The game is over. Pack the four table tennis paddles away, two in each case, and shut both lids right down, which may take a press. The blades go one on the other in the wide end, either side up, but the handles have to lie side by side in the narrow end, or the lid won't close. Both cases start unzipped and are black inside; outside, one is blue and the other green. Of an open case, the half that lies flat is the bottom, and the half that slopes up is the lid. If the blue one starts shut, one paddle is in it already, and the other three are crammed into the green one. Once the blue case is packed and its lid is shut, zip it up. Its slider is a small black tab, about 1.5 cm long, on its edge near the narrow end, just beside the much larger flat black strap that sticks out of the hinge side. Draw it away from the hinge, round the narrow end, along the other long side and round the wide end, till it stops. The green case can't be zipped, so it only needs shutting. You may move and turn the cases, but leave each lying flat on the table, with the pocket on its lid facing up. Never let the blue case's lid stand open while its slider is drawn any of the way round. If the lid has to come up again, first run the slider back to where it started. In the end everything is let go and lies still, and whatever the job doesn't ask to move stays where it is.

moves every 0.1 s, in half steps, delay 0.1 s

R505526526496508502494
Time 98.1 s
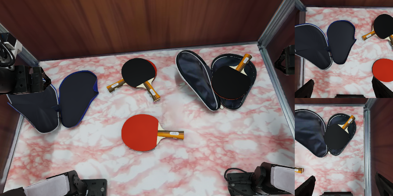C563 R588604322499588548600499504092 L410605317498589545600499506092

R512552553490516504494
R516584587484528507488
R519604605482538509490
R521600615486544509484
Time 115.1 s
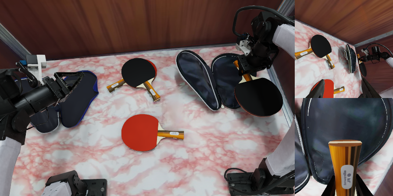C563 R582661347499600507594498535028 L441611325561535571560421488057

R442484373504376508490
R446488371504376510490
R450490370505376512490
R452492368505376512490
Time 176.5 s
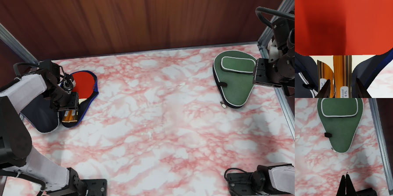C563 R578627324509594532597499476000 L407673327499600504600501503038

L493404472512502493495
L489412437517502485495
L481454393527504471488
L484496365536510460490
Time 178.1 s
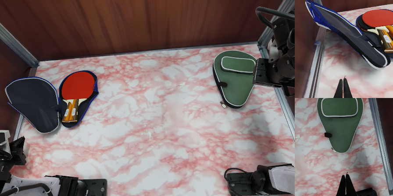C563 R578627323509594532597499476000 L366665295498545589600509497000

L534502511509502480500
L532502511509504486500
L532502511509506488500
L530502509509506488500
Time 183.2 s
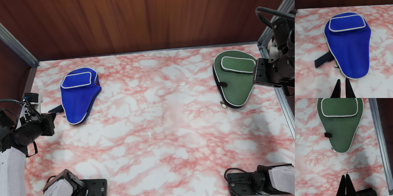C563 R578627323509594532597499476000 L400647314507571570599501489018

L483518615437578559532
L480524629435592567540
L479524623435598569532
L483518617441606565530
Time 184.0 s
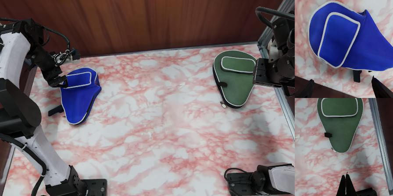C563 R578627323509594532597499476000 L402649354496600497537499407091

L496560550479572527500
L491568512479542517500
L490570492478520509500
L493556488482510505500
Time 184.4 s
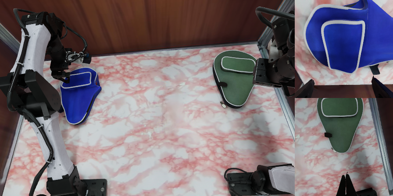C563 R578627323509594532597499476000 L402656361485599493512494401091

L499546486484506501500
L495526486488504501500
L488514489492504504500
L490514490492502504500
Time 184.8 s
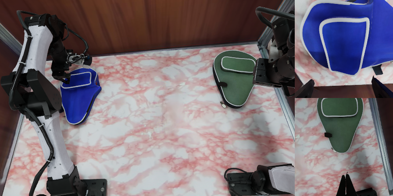C563 R578627323509594532597499476000 L401658361484598492511494401091

L492516490492502502500
L494516492492504502500
L496516492492504500500
L496516492492504500500
L498516492492502500500
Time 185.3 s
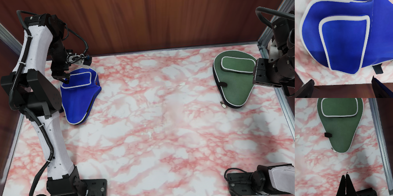C563 R578627323509594532597499476000 L401657361483598492511494401091

L498518492492502502500
L498518492492502502500
L496520490492502500500
L496520490492502500500
L499520488490502500500
L499520488490502500500
L498520490492502500500
L495544482488502499500
L489570469484500499500
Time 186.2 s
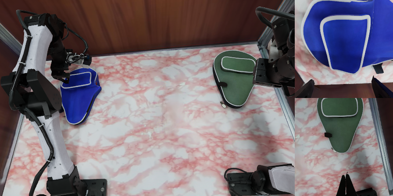C563 R578627323509594532597499476000 L401658362483598494511495401091

L492576464480504499500
L492558466484508499500
L493540478490508500500
L493536476490506500500
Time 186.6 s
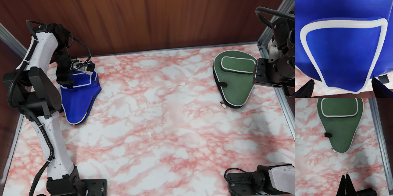C563 R578627323509594532597499476000 L401669360484598489509490401091

L493522480492504500500
L493514478492504500500
L497502488496500502500
L498496496500496502500
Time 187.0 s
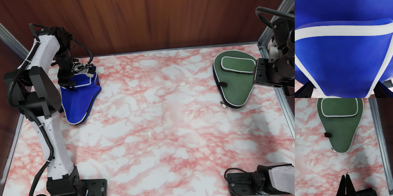C563 R578627323509594532597499476000 L401671360484598489508490401091

L498494496
L496496496
L496496496
L496494496
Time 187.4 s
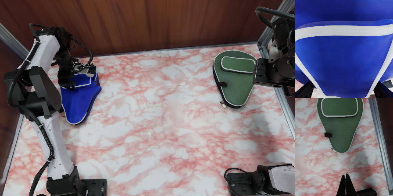C563 R578627323509594532597499476000 L401671360484598489509490401091

L496496496500498502494
L498496496500500502494
L498496494498500502488
L496496492498500502488
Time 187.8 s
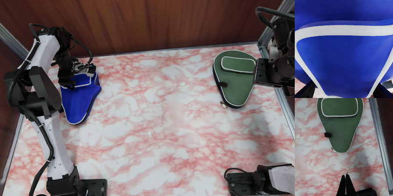C563 R578627323509594532597499476000 L400671360483598489509491401082

L496496494498500502488
L496496494498500502488
L496496494498500502488
L496496494498500502494
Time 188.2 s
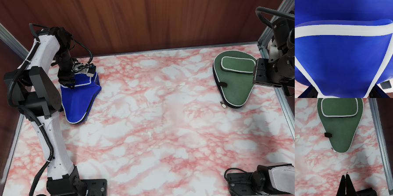C563 R578627323509594532597499476000 L400671360483598489509491401073

L496496494498500502494
L527502481496512500494
L558508467492526500504
L582508456490532500500
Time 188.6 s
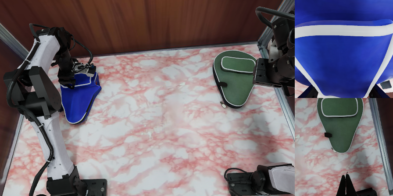C563 R578627323509594532597499476000 L402671360481598490507492401073

L598508454488536497500
L604506455488536495500
L600508452488536495500
L596508450488536495500
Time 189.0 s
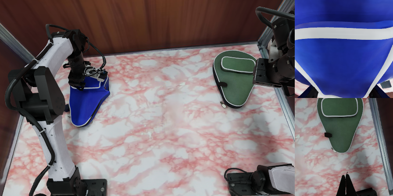C563 R578627323509594532597499476000 L416671357479598494491492401073

L596508450488534495500
L596508448488534495500
L594508448490534498500
L592508446488534497500
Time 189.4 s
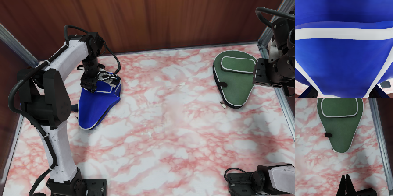C563 R578627323509594532597499476000 L431671353478597497475491404073

L592508446488534497500
L590508446490534498500
L588508446490534498500
L587508444488534497500
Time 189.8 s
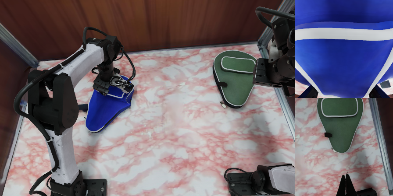C563 R578627323509594532597499476000 L446671349478597501460491409073

L587508444488534499500
L585512444486532499500
L585516444484532501500
L583516444484532503500
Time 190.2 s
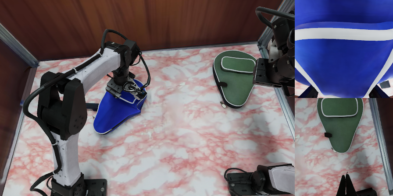C563 R578627323509594532597499476000 L461671344478597504446491416073

L582516446486532503500
L582518450488534503500
L580518451488532503500
L578518451488532503500
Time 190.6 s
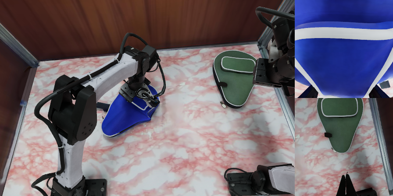C563 R578627323509594532597499476000 L475671339479597506433490426073

L576520451488532503500
L576520449488534505500
L576520447488534505500
L576520447488534505500
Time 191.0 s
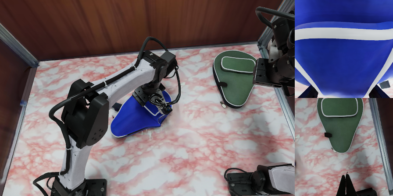C563 R578627323509594532597499476000 L489671334480598509423490437073

L574520447490534508500
L574520447490534508500
L572522447490534508500
L558522455490530508500
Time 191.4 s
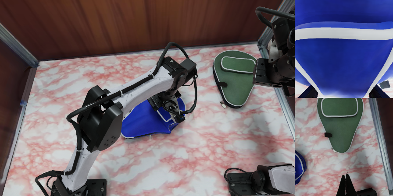C563 R578627323509594532597499476000 L504671328482598512414490450073

L544522460490526508500
L519522471490518510500
L505522478492512510500
L500510490496504504500
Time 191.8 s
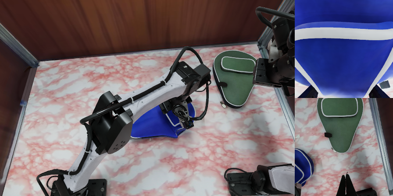C563 R578627323509594532597499476000 L510671326483598513410490457073

L502498498500498498500
L502498498500498498519
L500500496500498500519
L498500494498500500511
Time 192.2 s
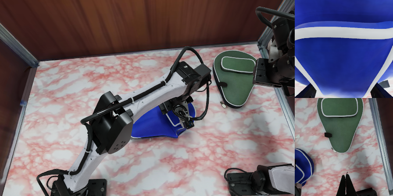C563 R578627323509594532597499476000 L510671326483598513411491456091

L498500496
L496500494
L496500494
L496500494
L496500494
L496500494
L496500494
L496500494
L496500494
L496500494
L496500494
L498500494
L496500494
L496500494
L496500494
L496500494
R465522512494490502515 L486480489494502508500
R433542525488480505515 L475460487487506513500
R389562531480468507537 L446432490484492495479
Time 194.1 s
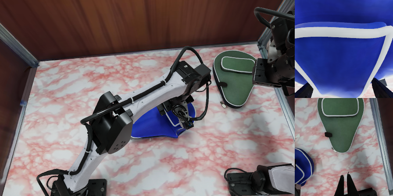C563 R574629325507595530598499480013 L508667324480597511411486457091

R363572528476460509527 L416430490479478479479
R347566521473456511540 L368448488473464469462
R345556515475454511528 L348460489478454463471
R342556505473454511536 L347500469476456463481
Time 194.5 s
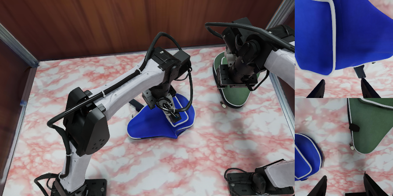C563 R551643328499599514600500505067 L489657324492600500419494442043

R338560495472454509524 L354536450472460465493
R341564485470454507511 L398568443473474471500
R343564479470456505500 L438580449479484477500
R367556478474462505500 L482578455483494487500
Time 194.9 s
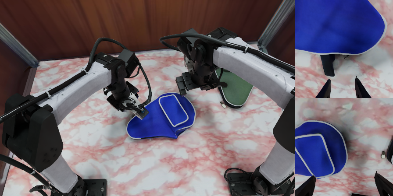C563 R525654328496600496595505529090 L468664320510599493433501426037

R387552479478468503500 L500572458482498495500
R433550483486480503500 L505546472488498497500
R464552488494488504500 L501534478488498499500
R486536491496494502500 L498518490492498502500
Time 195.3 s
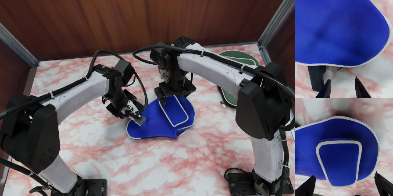C563 R512663326496599488591509541090 L468670317513599490433501426037

R497524486494496500500 L498508504498498502500
R498506492496500500500 L498508504
R500494498498502502500 L498508504
R500494498 L500508504
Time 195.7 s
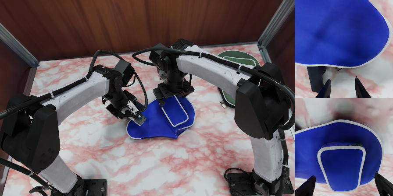C563 R512664325495599487591510541090 L468670317513599490433501426037

R496496498 L500508502
R496496498 L500508504
R496496498 L498508504
R496496498 L498508504
R496496498 L500508504
R496496498 L500508502
R496496498 L500508504
R496496498 L498508504
R496496498 L498508504
R496496498 L500508504
R496496498 L500508502
R496496498 L500508504
R494514494 L500508504
R492532492 L500508504
R497544488 L500508504
R501546488 L500508504
R501534488 L498510502
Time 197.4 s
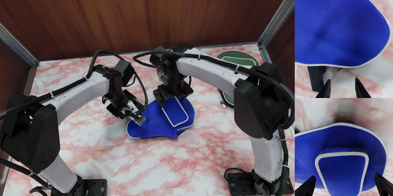C563 R511668326494599489591510541090 L468670317513599491433502425037

R501522488494502498500 L498510500
R501518488494502498500 L498506500
R500516490 L498504500
R500516490496500498492 L498504500
R500516490496500496492 L498504500
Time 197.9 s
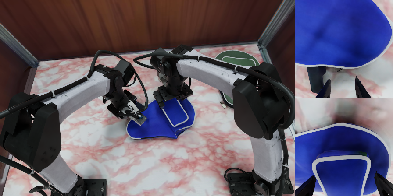C563 R511669326494599488591511541087 L468671317512599490434501425037

R500516490496500496484 L498504500
R502516492496500496484 L500504500
R502516492496500496484
R504516494496500496484
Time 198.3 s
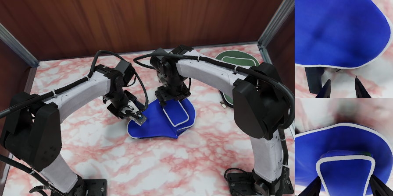C563 R511669325492599487591512541072 L468671317512599489434500425037

R504516494496500496492
R504518494498500494492
R504528494498500494492
R504540494498500494490
